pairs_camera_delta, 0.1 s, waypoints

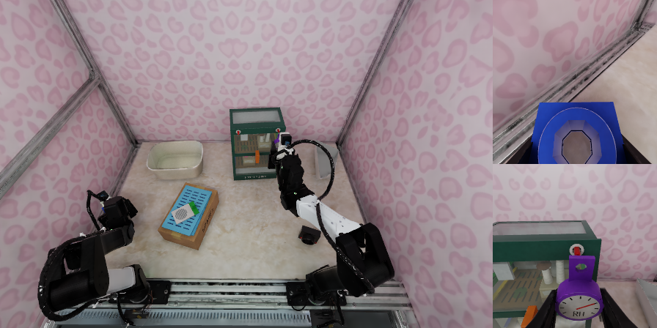R 124 -71 820, -4 -76 65, 100 -3 3, 42. L -535 188 896, -62 -14 77, 70 -54 47, 74. Camera 880, 0 -64 -77

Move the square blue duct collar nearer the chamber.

R: position x=+3 y=-1 z=-1 rotation rx=+0.6 ry=-0.2 rz=+0.1 grip=-42 | L: position x=+2 y=-1 z=-2 rotation rx=+0.1 ry=+0.2 rz=+0.0 grip=-41
